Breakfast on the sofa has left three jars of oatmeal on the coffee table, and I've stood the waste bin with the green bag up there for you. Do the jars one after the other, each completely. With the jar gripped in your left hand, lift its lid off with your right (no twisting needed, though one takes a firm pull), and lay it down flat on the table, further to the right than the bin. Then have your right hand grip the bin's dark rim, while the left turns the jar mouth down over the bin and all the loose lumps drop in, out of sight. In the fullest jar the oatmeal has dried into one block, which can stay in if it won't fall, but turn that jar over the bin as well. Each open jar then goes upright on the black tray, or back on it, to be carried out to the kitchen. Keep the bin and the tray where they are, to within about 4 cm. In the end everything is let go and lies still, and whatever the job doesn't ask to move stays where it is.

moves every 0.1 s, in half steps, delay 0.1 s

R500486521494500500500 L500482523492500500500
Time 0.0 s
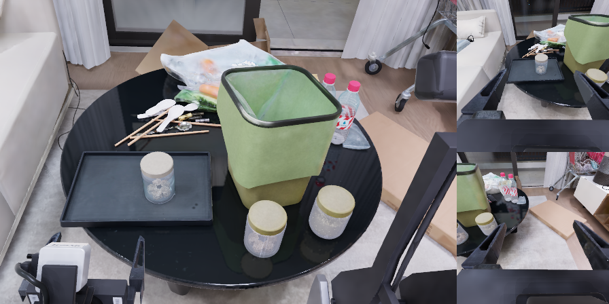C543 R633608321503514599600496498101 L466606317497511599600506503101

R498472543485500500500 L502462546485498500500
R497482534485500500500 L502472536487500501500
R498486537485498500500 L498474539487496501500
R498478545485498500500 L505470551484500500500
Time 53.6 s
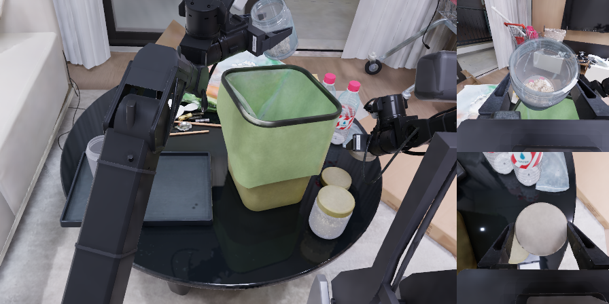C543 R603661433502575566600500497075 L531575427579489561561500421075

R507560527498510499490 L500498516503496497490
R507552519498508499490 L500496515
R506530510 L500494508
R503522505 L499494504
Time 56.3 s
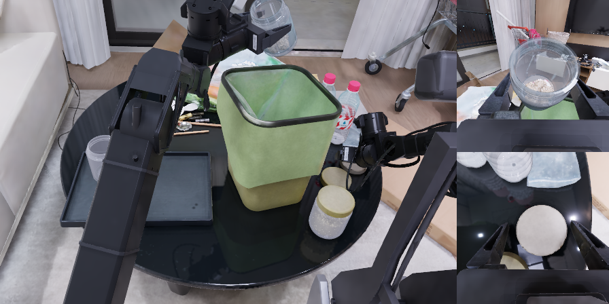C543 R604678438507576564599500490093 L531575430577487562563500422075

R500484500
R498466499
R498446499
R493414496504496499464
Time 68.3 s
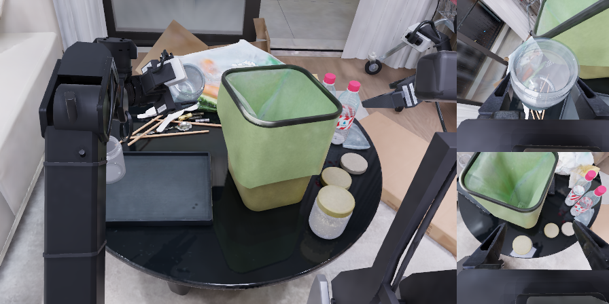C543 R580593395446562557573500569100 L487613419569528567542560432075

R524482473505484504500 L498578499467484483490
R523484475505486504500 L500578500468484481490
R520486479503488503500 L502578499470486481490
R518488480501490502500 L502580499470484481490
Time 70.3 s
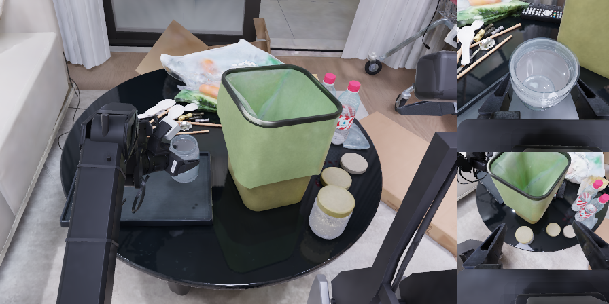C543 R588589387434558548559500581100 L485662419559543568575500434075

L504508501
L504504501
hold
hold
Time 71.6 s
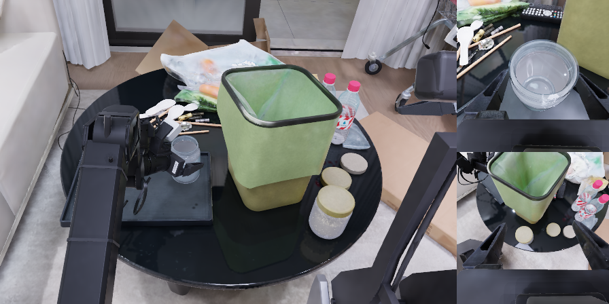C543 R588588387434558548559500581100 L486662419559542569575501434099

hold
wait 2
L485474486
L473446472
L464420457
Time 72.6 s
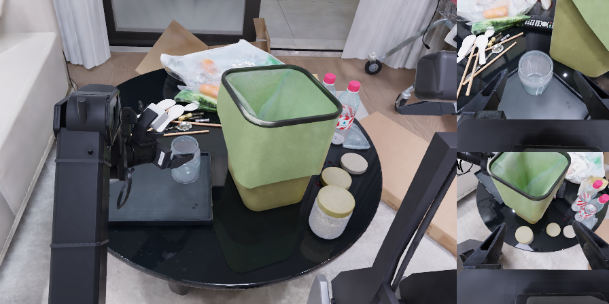C543 R588588387434558548559500581100 L481645407557543570578501437100

L547500434493492504500
L551504435493492504500
L551502435493492504500
L551502435493492504500
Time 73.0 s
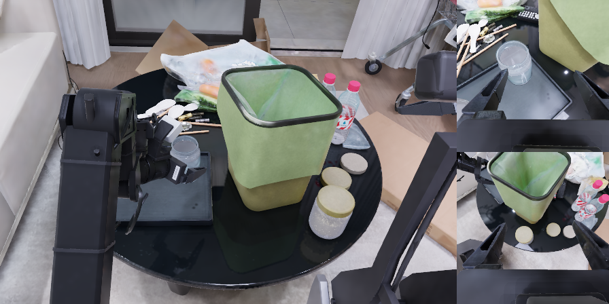C543 R588588387434558548559500581100 L489645395549548572582500443100

L551502435495492505500
L553502438495492503500
L556502441495492503500
L561502446496492501500
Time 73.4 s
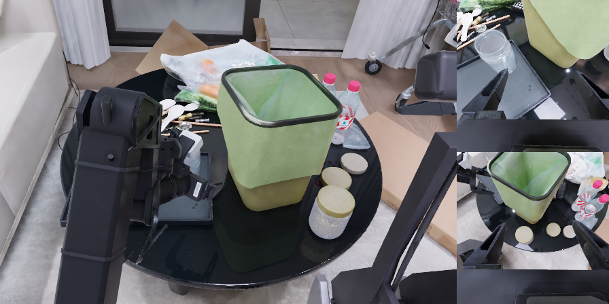C543 R588588387434558548559500581100 L499646384542552574587500451100

L566502450498492501500
L569502455499492502500
L571502460500492500500
L574500466501492498500
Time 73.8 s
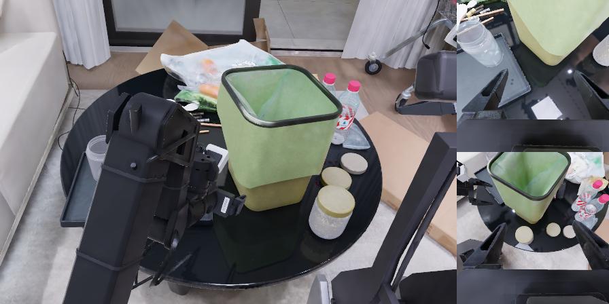C543 R588588387434558548559500581100 L511646376535553577591500459100

L577502469502492499500
L578502474504494499500
L581504479504494499500
L579504485505492497500
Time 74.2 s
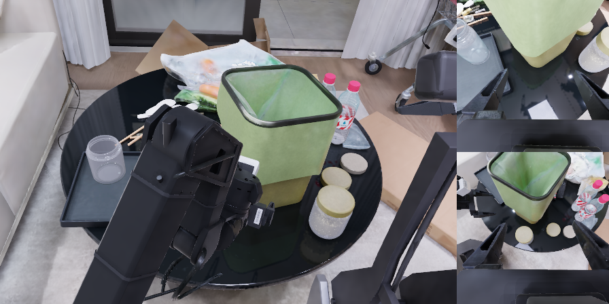C543 R588588387434558548559500581100 L524646371529550581594500466100

L580502487505492497500
L580502489505492497500
L581500491507492498500
L583502494509492498500
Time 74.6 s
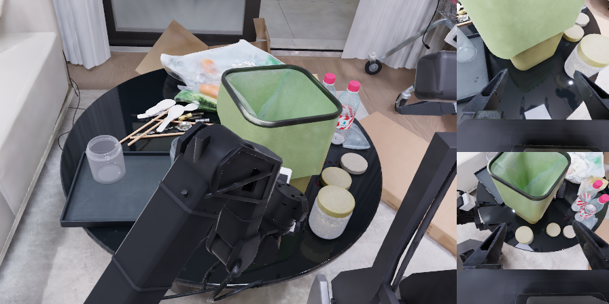C543 R588588387434558548559500581100 L538646369523546585597500474100

L582502496509492498500
L582502498507492498500
L581502500509492498500
L577500501509492498500
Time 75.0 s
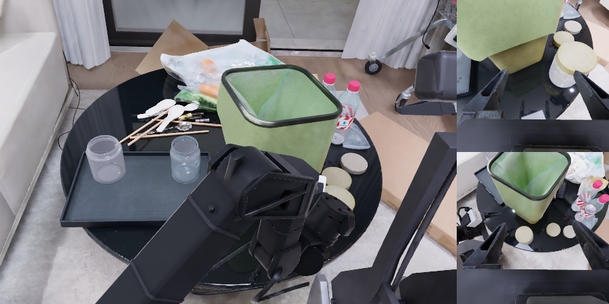C543 R588588387434558548559500581100 L553646369517541590598500481100

L566502500507494498500
L554500500507494498500
L543500502504494499500
L535502501502496499500
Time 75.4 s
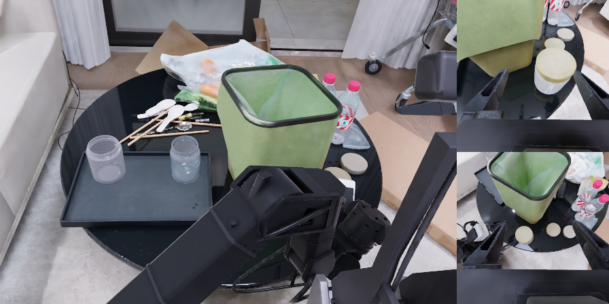C543 R588588387434558548559500581100 L563647369513537592599500486100

L529500502
L522500502504498501500
L515500500
L515502498
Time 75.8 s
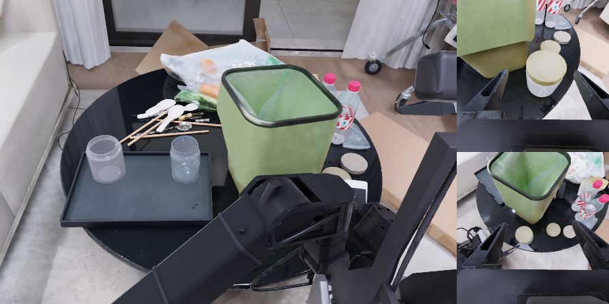C543 R588588387434558548559500581100 L568646370511535593599499488100

L515502500502498501500
L516500500
L517502498
L513500499
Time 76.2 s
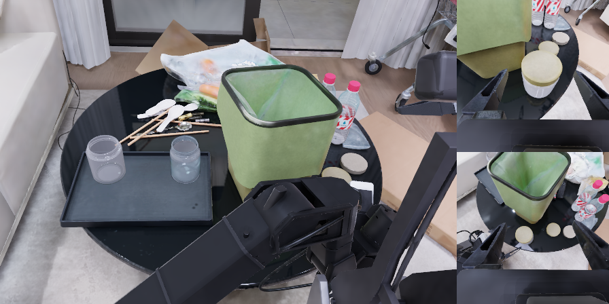C543 R588588387434558548559500581100 L570647370510535593599499489100

L506500500
hold
hold
hold
L501522511
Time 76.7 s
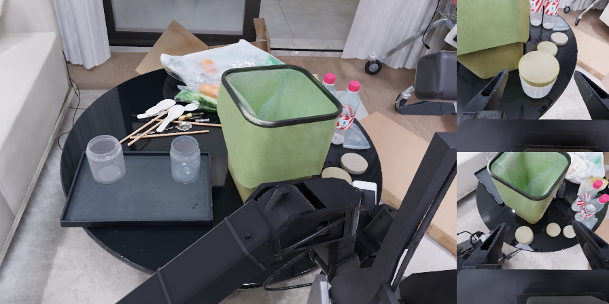C543 R588588387434558548559500581100 L571646370511534593599499489100

L504544524
L503560534
L498562543
L498556543
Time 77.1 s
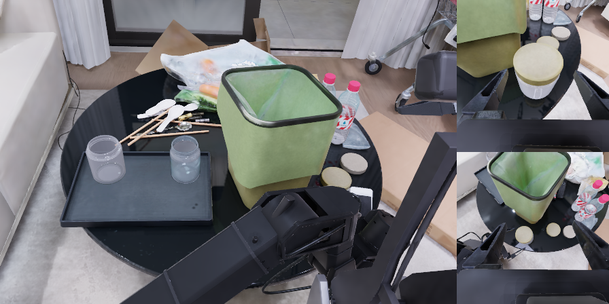C543 R588588387434558548559500581100 L572656374511535593599500489100

L501554542
L501544535
L500534529
L499516518502498499462
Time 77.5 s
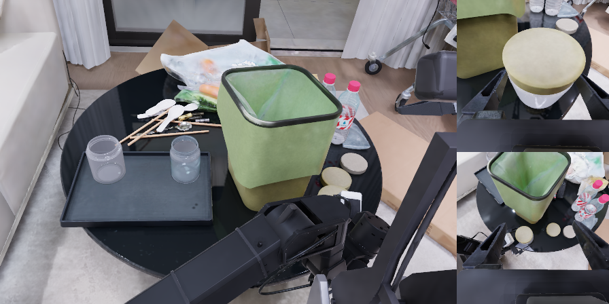C543 R588588387434558548559500581100 L572666380510535593599500489100

L499502510502500499462
L501496504501500498475
L499496504501500498478
L499498504500500500478
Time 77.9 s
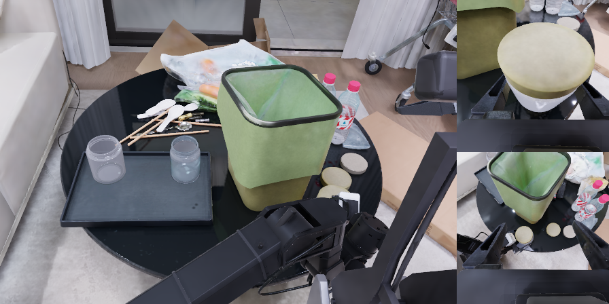C543 R588588387434558548559500581100 L572667381510535593599500489085

L499498504500500500478
R495500496500496500500 L497470503
R490498493 L497442503
R486498490499494502500 L494416500501506498490
R484498489499492502500 L492406498499514498490
R484500489499492502500 L487410494499516498490
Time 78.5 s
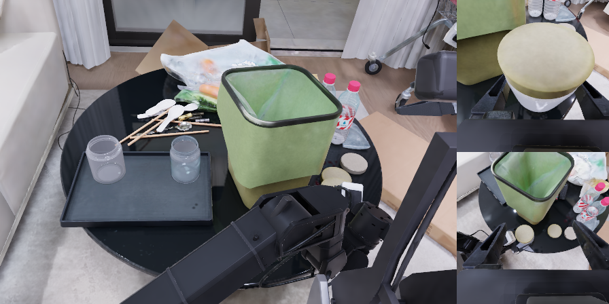C543 R586588386432557546556500583100 L572656380515537592599501483085

R490500493 L486440498499510498490
R486500490500494500500 L485444496498514499490
R481498486498490499500 L480436490496522501490
R476498483498488501500 L474418489496524499490
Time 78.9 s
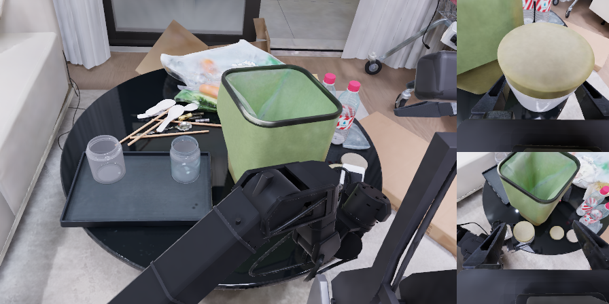C543 R583587383430557543552500585100 L569646378526541588596501471085

R473496484499488502500 L474410491496524499490
R468500481498486501500 L474416489496524501490
R469500483498486501500 L474426489496522501490
R466500480498484501500 L470428488496526501490
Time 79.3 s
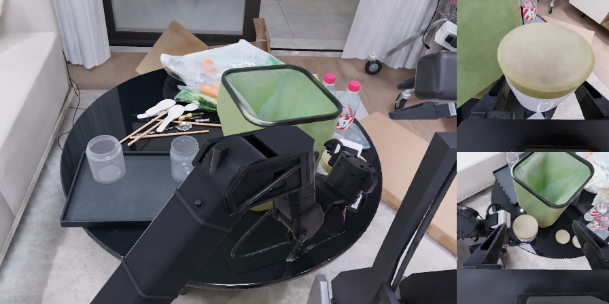C543 R578586380425556536544501590100 L565631376541544580589500454085

R463500477498482501500 L469426485495532503490
R471500484498486501500 L473444493498520501490
R469498483498486501500 L473446493498520501490
R463498477496482501500 L472446482495532505490
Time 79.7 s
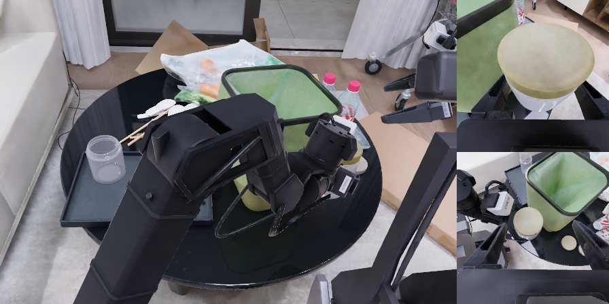C543 R572586377422556528535503594100 L561621373555548568578500437085

R454498471495478503500 L461438483495536505490
R456498473495480503500 L460434489497536503490
R456498473496480501500 L462444487496536505490
R457498474498480501500 L464450488496534505490
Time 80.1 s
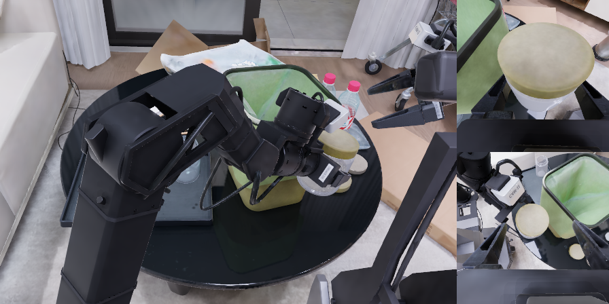C543 R563585371418555515521505598100 L553613368568556547557499418085

R471500484498486501500 L478464496499518502490
R478502488498490501500 L482468499502516501490
R480500490498490499500 L482474489499524502490
R478500488498490499500 L477472492499522502490
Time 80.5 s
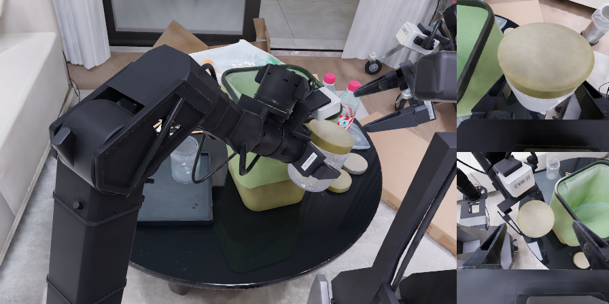C543 R559584368416554507513506599100 L549609365573559533542498409085

R486502492498494501500 L485474500502512501490
R488502492498494501500 L490478499502510501490
R488502492498494499500 L491482495502514501490
R486502492498494499500 L488482497502514501490
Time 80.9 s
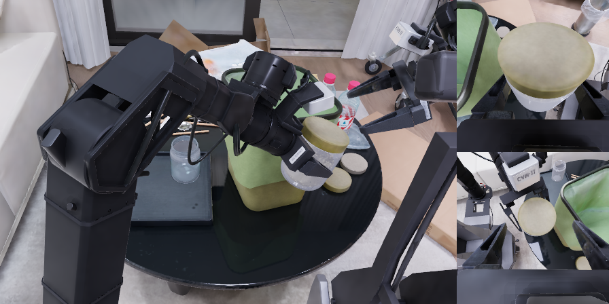C543 R556584366416554503509507599100 L546607364575561525533499406085

R488502492498494499500 L490482499502512501490
R488502492498494499500 L490482497501510502490
R486502492498494499500 L492484498501510502490
R490502493 L496488499502506501490
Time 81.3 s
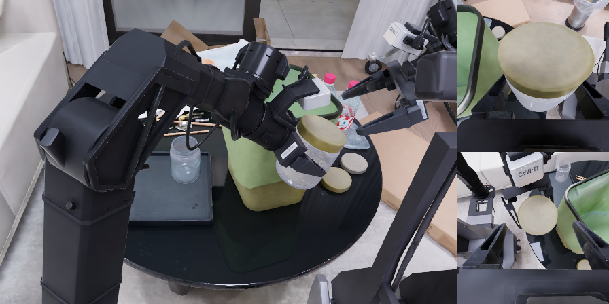C543 R554583365416554500505508600100 L544605363576563519525499403085

R495502496 L499492502
L500494500
L500494500
L499494502
L499494502
L502494501
L502494501
L502496501
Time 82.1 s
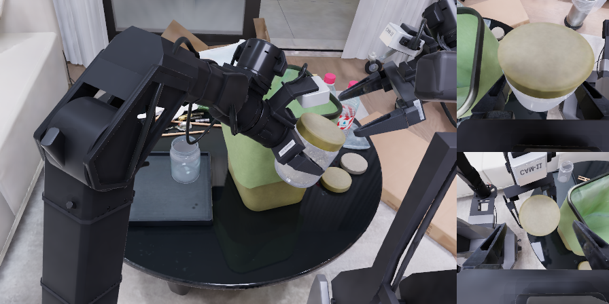C543 R553584365416554499504508600100 L544604363576563519525500403085

hold
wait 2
R484514500
R468528502
R461538499
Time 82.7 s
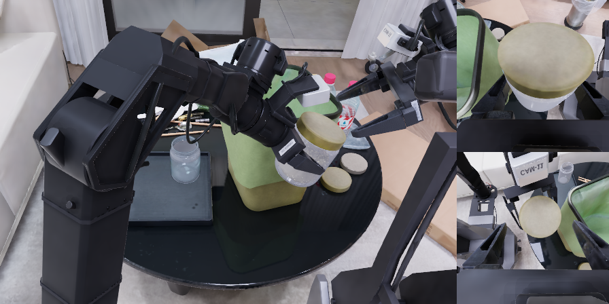C543 R550585364416554499503508600100 L544604363576562519524500403085

R461540499
R475526499
R484520500
R485518502
